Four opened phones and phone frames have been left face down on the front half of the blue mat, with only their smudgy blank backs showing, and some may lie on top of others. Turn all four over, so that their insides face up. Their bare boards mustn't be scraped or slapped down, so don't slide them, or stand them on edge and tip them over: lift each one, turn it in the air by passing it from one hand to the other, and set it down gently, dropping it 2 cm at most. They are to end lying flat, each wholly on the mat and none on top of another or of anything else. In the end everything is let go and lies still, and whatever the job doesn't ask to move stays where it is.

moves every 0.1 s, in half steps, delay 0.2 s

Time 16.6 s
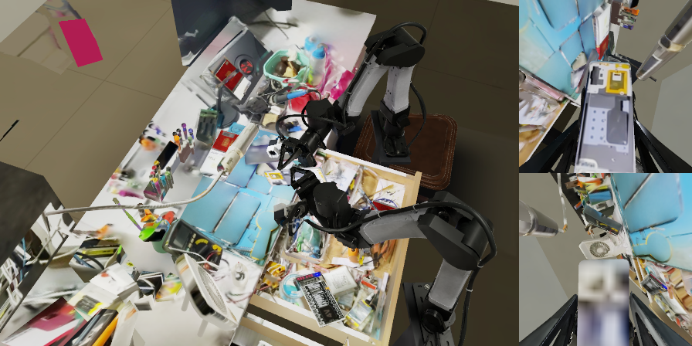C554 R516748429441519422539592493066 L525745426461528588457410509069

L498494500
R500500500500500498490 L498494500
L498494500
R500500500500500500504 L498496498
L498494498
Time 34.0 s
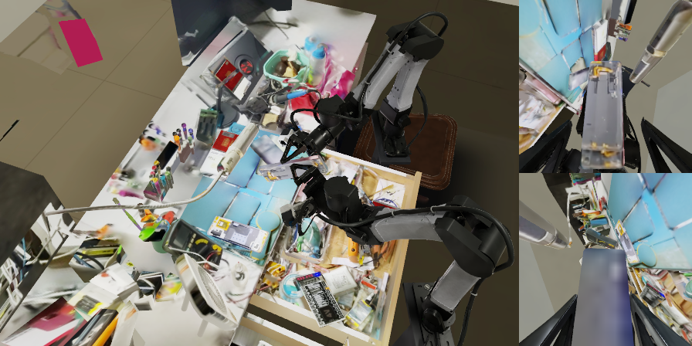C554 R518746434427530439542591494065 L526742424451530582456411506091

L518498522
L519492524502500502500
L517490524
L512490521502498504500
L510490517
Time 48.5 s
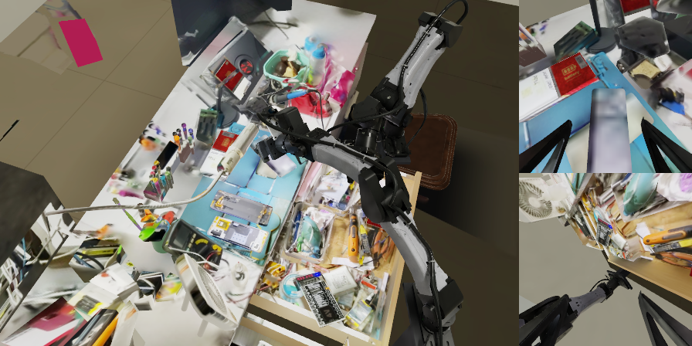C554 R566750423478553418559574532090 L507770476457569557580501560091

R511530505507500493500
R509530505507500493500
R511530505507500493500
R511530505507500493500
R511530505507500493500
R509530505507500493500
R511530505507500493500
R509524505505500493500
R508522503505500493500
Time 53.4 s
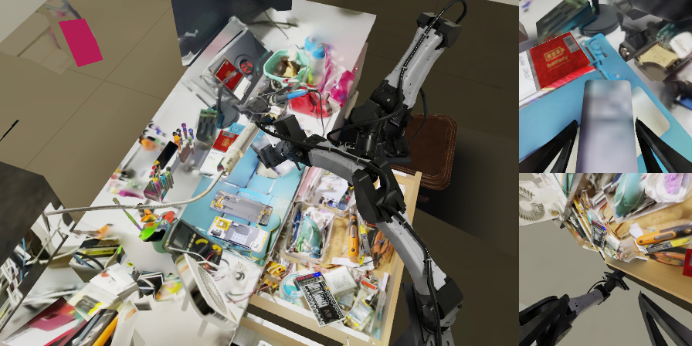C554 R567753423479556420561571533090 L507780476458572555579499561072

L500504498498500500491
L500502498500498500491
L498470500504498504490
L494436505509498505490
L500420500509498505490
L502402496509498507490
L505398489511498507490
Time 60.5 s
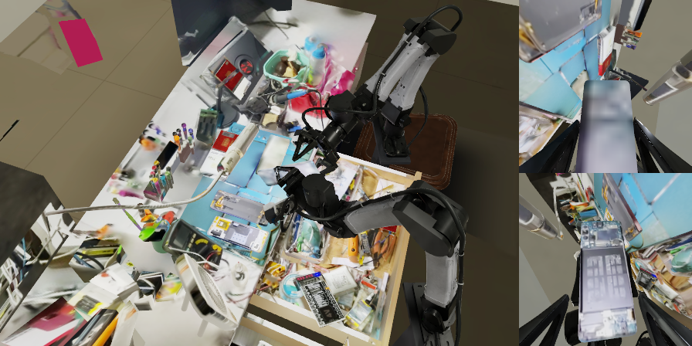C554 R529744432433537436552585494090 L515753433450533580454412507069

R498498502500502502469 L500486498
R500498502500502502469 L498486498
R500496502498500502485 L500488498
R498492502498500502490 L500488498
R498492502498500502490 L500488498
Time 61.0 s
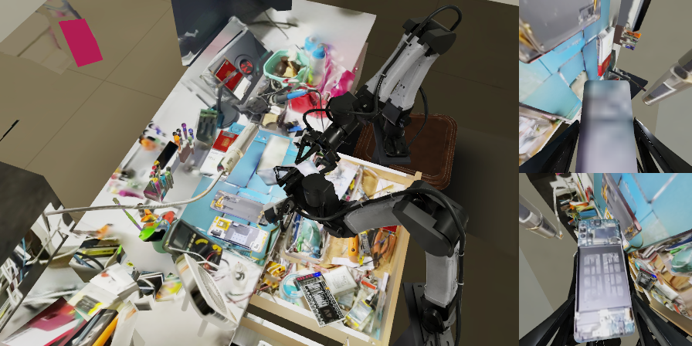C554 R529744431432537437552585494070 L514753432449532580454411507069

R498492502498500502490 L500488498
R498492502 L500488498
R498492502 L502488498
R498492502 L502488498
R498492502 L502488498
R500492500 L502490498
R500492500 L502490498
R500492500 L502490498
R500492500 L502490498
R500492500 L502490498
R500492500 L502490498
R502492498 L502490498
R502492498 L502490498
R500492500 L502490498
R500494500 L502492498
R500494500 L502494500
L502496500
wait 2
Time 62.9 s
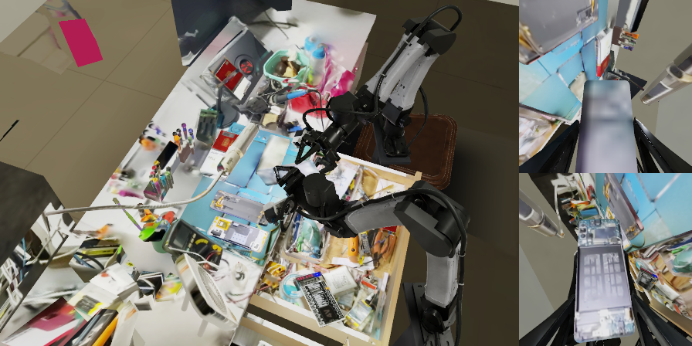C554 R529744431432536436551586495070 L514752432448532580455411507069

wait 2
L502498502502502500523
L502498502502502500523
L502502502502502498514
R500496502 L502514500
L502516500
L502516502
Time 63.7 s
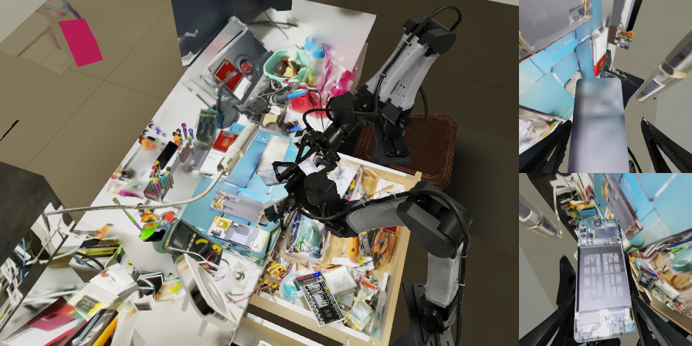C554 R529744431433537436552585494070 L514750432448530580457410506091

L504514479
L508512457499500494500
R499502510510500503490 L503510429499496494500
R498510520520498502490 L489510409499492494500
R490516523537496504490 L482514399499490492500
R482510520547494509490 L484518399499490490500
R475506515556490512490 L489520411499492490500
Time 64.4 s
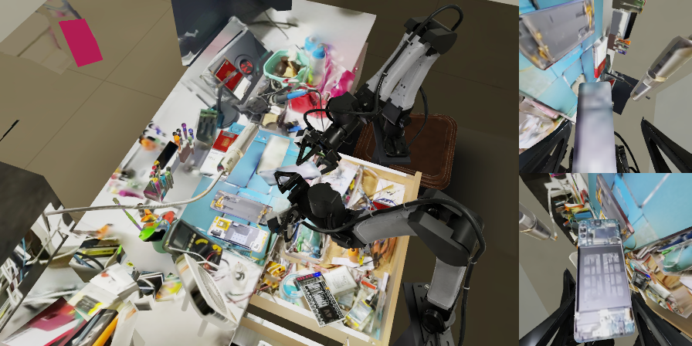C554 R530747433434544439556583500070 L515748421445530578457410504091

R471512515562490514490 L494522420499494490500
R469522513568490513490 L499526452497498490500
R469536515571490511490 L502528478497502488500
R473540513573488509490 L503528494499502490500
R471540515573488509490 L501526494499502490500
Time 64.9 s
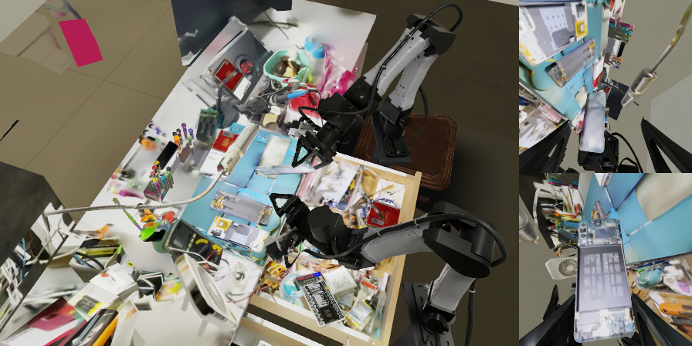C554 R527750436437563455554578532070 L512747405440529574457410501091

R472538517573490509490 L501526492499500490500
R472538519575490506490 L499524492499500490500
R472538521575490506490 L499526492499500490500
R470538521575490506490 L499524492499500490500
R472538523577492506490 L499524492499500490500
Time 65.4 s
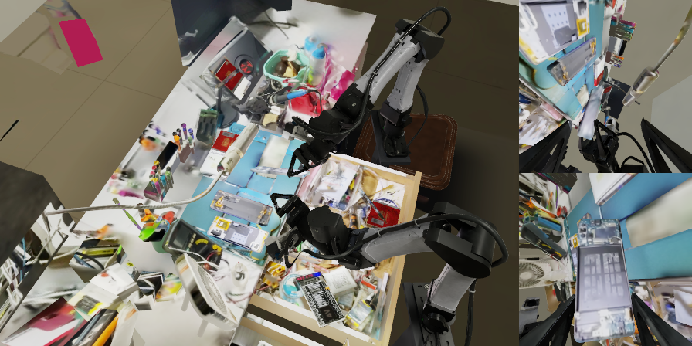C554 R524758438439577481550555566070 L512747405441530575456410501091

R472540523577492506490 L499524492499500490500
R468544519575492506490 L497524492499498490500
R466546518573492507490 L497524492499498490500
R465548508559494506490 L497526490499498490500
R464550500545496505490 L497524490499498490500
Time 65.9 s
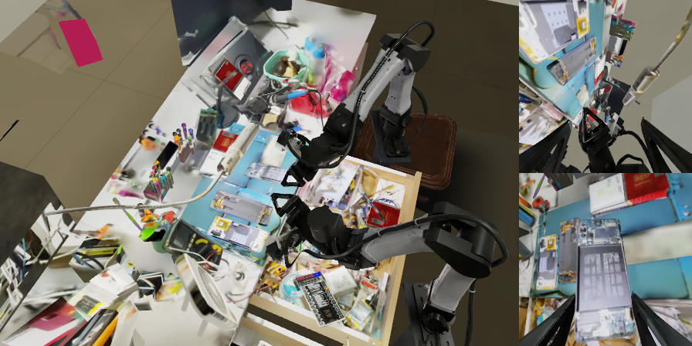C554 R519765439439578511544522587070 L512747406441530575456410501091

R474534501530498503490 L497526490499498490500
R486520505522500502490 L497526492499498490500
R495510507514500503490 L497526490499498490500
R497510506512500503490 L497526490499498490500
R499514506512500501490 L497524490499498490500
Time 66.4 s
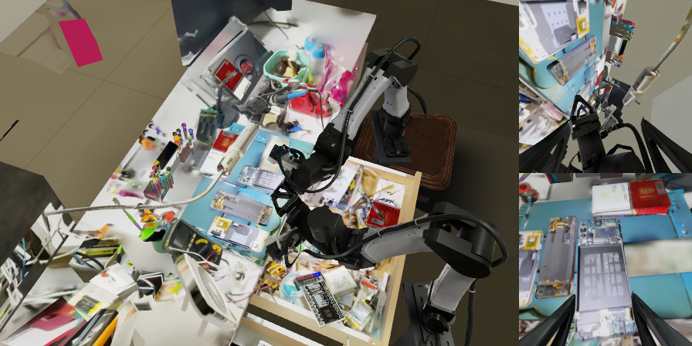C554 R515771438438574524542506591070 L512747406441530575456410501091

R501514506512500501490 L497524492499498490500
R501514506512500501490 L497524490499498490500
R501514506512500501490 L497524490499498490500
R501514506512500501490 L497524492499498490500
R501514506512500501490 L497524490499498490500
R501514506512500501490 L497526490499498490500
R501514506510500501490 L497524492499498490500
R501516506510500501490 L497526490499498490500
R501514506510500499490 L497524490499498490500
R501514506508500499490 L497526492499498490500
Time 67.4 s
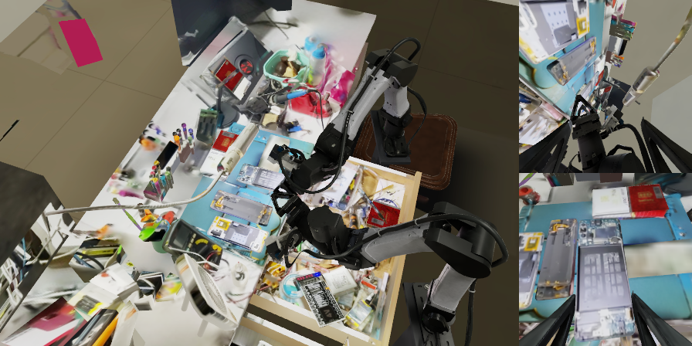C554 R514771438437573525542505591070 L512747406441530575456410501091

R500514504508500499490 L497524490499498490500
R500512504508500499490 L497524490499498490500
R500512504508500499490 L497526492499498490500
R500512504508500499490 L497524490499498490500
R500512504508500499490 L497526490499498490500
R500512504508500499490 L497524490499498490500
R500510504506500499490 L497526490499498490500
R500504502 L497526492499498490500
L497526492499498490500
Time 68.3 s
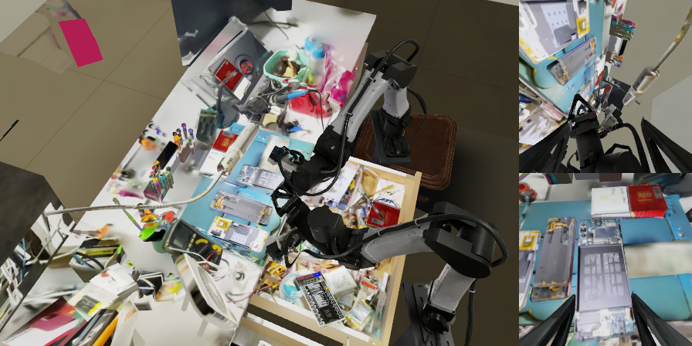C554 R514773438437573527542502591070 L512747406441530575456410501091

L497524490499498490500
L497526490499498490500
R496506498 L497526490499498490500
R494510497 L497526492499498490500
R492516497500500502490 L497524490499498490500
R492512497 L497524490499498490500
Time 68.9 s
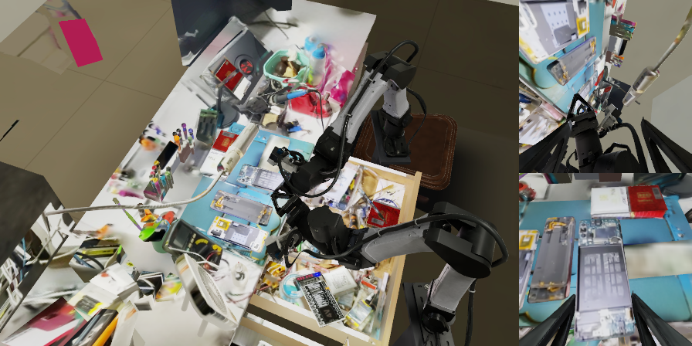C554 R514773438437573528542501591070 L513747406441530575456410501091

R494512499 L497526492499498490500
R496514498 L497524492499498490500
R496514500 L497526490499498490500
R498516500 L497524490499498490500
R496518498 L497526490499498490500
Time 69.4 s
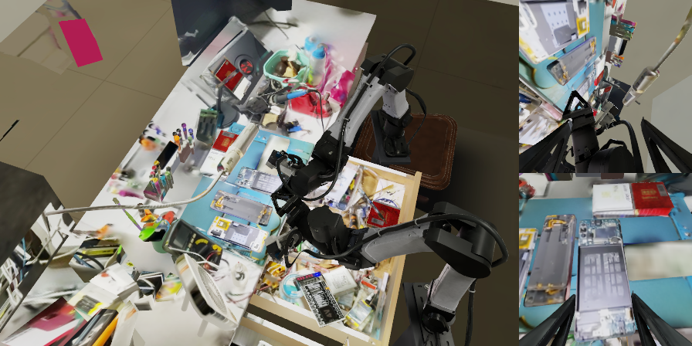C554 R513776437437572528542501591070 L513747406441530575456410501091

R498518500 L497524492499498490500
R498520500 L497526492499498490500
R498518500 L497524490499498490500
R498518500 L497526490499498490500
R498518500 L497524490499498490500
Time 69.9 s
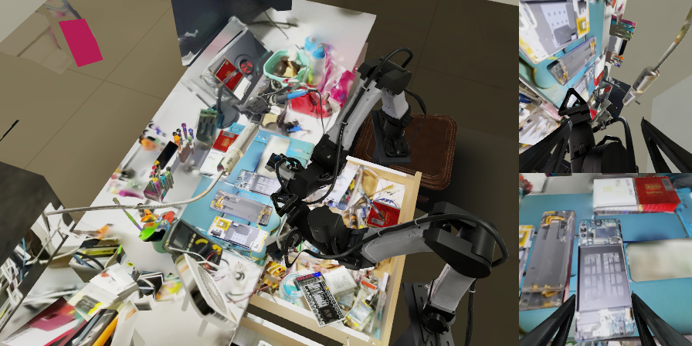C554 R512778437436572528542502591070 L513747406441530575456410501091

R498520500 L497524490499498490500
R498518500 L497524492499498490500
R502518504 L497524490499498490500
R503518506502502498490 L497524490499498490500
R505520508 L497524492499498490500
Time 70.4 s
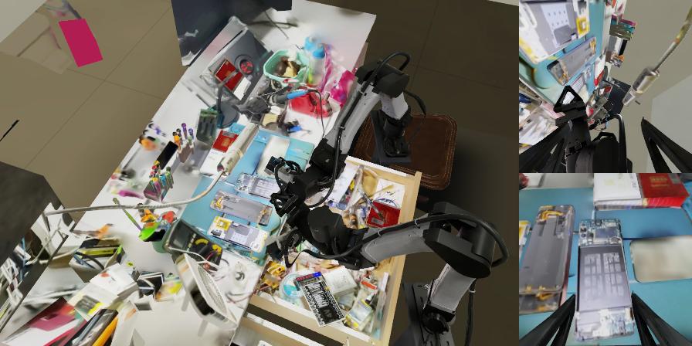C554 R512781436436572528542502591070 L513747406441530575456410501091

R507526509504502496490 L497524492499498490500
R500500500500500500490 L497524492499498492500
L497524490499498490500
L497526490499498490500
L497526490499498490500
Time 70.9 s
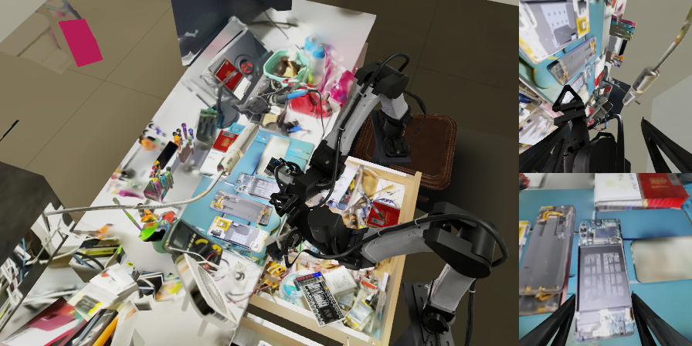C554 R512781436436571529542501591070 L513747406441530575456410501091

R500500500500500500514 L497526490499498490500
R500500500500500500508 L497526490499498490500
L497526492499498490500
R502504502 L497524492499498490500
R502506502 L499524494499500492500
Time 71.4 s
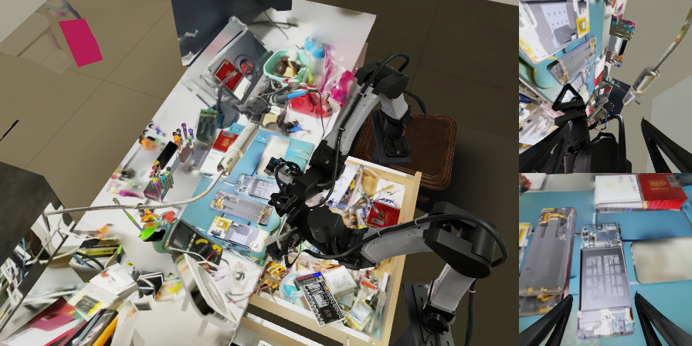C554 R511781436435570529542501591079 L512747405441530575456410501091

R504506502 L499524494499500492500
R504506502 L499524494499500490500
R500484498494500503500 L499524494499500490500
R495462494490500505500 L499524494499498492500
R502452500490500505500 L499524494499498492500
R507442505491500507500 L499524494499498492500
R511436513492492505500 L497522494499498492500
R521442524496484500500 L497520494499498492500
R526452538503468494500 L498520496499498492500
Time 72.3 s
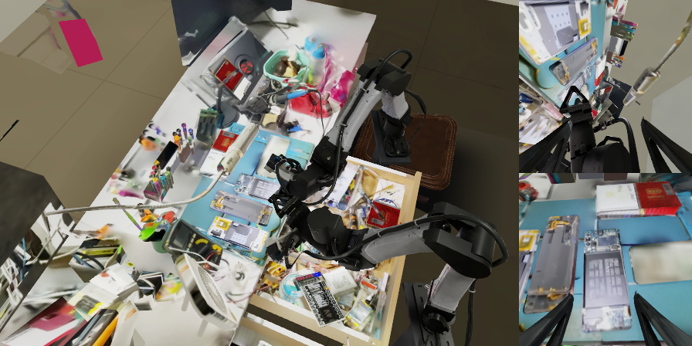C554 R511776436433569527542504591078 L513748405442530575455410501091

R526458538507454489500 L497520494499498492500
R522462542511442487513 L498520496499498492500
R524466538514434484513 L498520496499498492500
R526480534516428482507 L497520494499498492500
R523488528516424480500 L497520494499498492500
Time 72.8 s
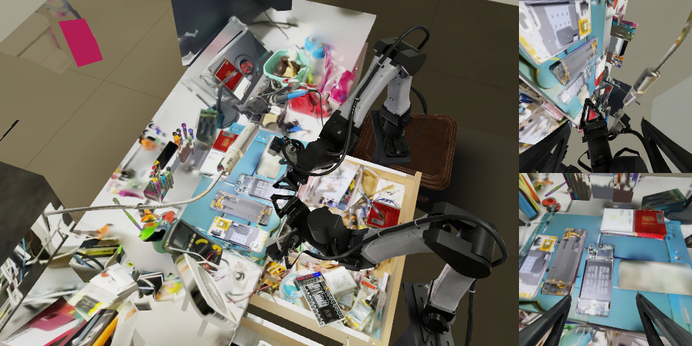C554 R513764442429568515523502597087 L513748405442530575455410501091

R523502524514420480500 L497520494499498492500
R522506518512418481500 L498520496499498492500
R524516514510416481500 L498520496499498492500
R525520509508416481500 L498520496499498492500
R529528511508416479500 L498520496499498492500
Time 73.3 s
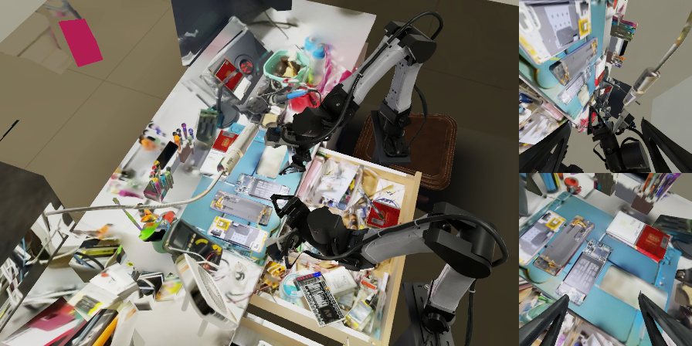C554 R513761452433574495483491598090 L513748405442530575455410501091

R529528509506416479500 L498520496499500492500
R525524507502416480500 L498518496499500494500
R516518502498416482500 L498516498
R508514503496416484500 L500516500
R508514503494416484500 L500516500
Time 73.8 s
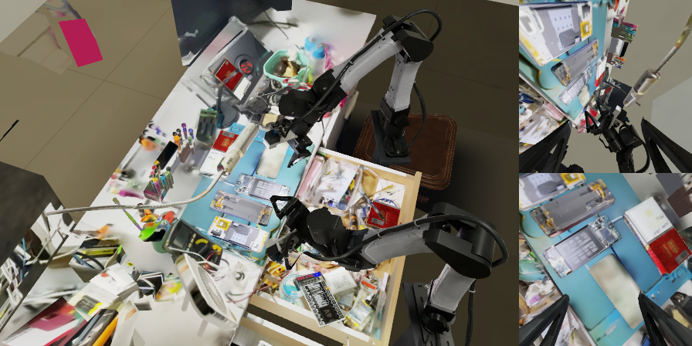C554 R516766461452585479442488581090 L512748404441531575455411501091

R502514504493420489500 L500516500
R494516503491424491500 L500516502
R483522496489438493500 L500516502
R473528489488452497500 L500514502
R482520484486470499500 L500512502
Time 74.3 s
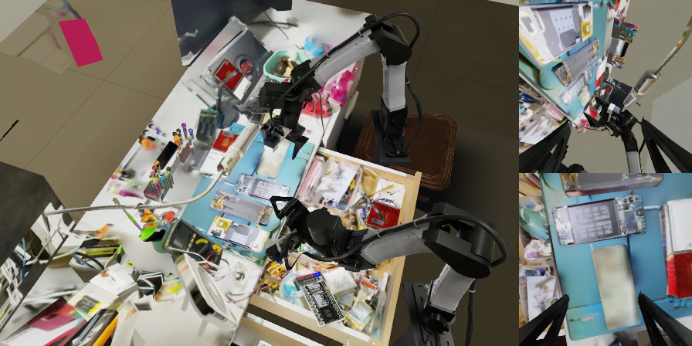C554 R515770468478592468413496548090 L512749404442531575454411501091

R496508484486482499500 L500512500
R505496485486490499500 L500510500
R505494485486494497500 L500510500
R507496487485496495500 L500510502
R507498487485498495500 L500510502
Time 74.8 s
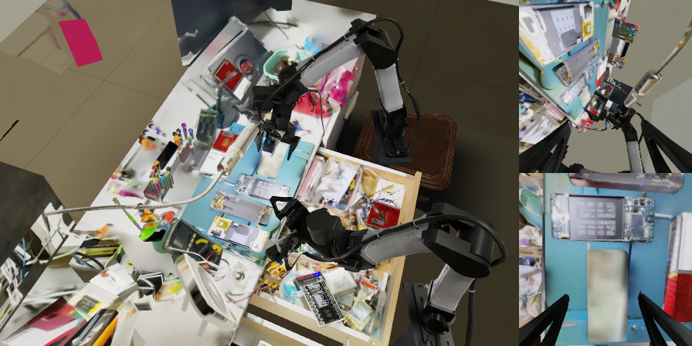C554 R511774468483592466406496534090 L512749404442531575454411501091

R507500487485498495500 L500510502
R507500487485498495500 L500510502
R509500487485498495500 L500510502
R509500487485500495500 L500508502
R509500487485500495500 L500504500
R509500487485500495500
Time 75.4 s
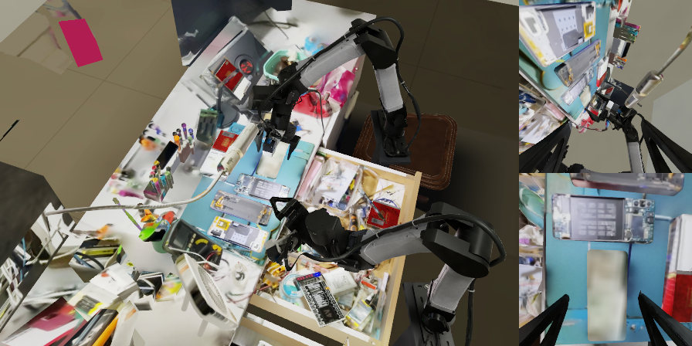C554 R511773468483592466406495533090 L512750404442532575453412502091

R509500487485498495500
R509500487485498495500
R507500487487500495500
R507502489487500495500
R507502489487500495500
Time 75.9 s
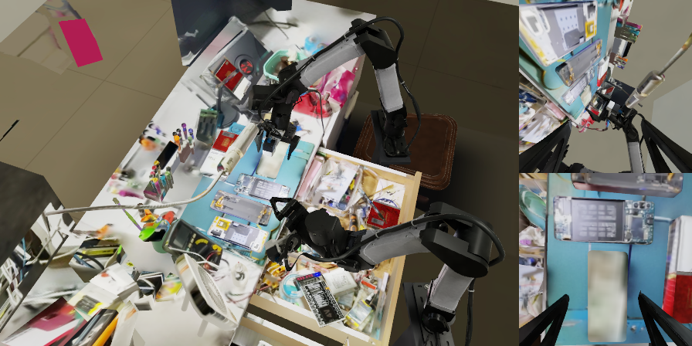C554 R511773468483592464406496533090 L512750404443532575453412502091

R507502489490500497500
R507502489490498497500
R507502491490498497500
R507502491489498495500
R507502491489500495500
R507502489490500497500
R507502489490500497500
R507502489490500497500
R505506485487500495500
R502508482485500495500
R500510478483502496500
R498510476481502496500
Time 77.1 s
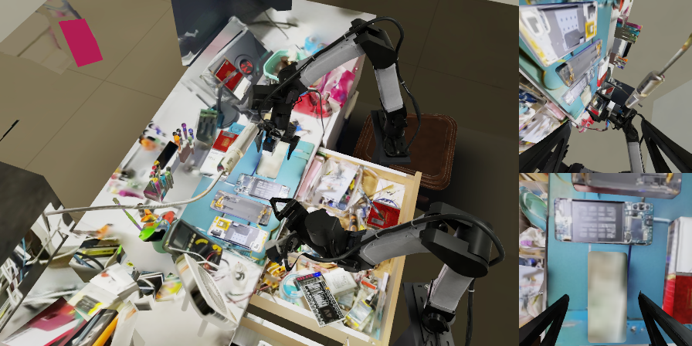C554 R511773467483591463406496533090 L512750404442532575453412502091

R500512480483502494500
R502516482485502493500
R501514486487502495500
R501514486489502495500
R501518486489502493500
